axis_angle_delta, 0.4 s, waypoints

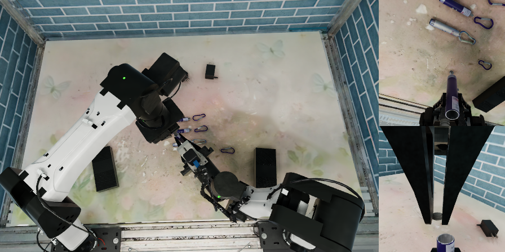R 259 17 165, 81 59 4, 57 -79 21, 12. L 265 39 204, -5 -23 -97, 56 -81 16, 7. Camera 52 -13 828, 35 0 -94, -3 -100 -2

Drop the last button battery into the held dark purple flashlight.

right position: -0.1 0.1 -0.1; rotation: -0.53 0.73 0.44 0.3; gripper: 0.0
left position: -0.2 -1.0 0.0; rotation: -0.89 0.11 0.45 2.0; gripper: 0.0
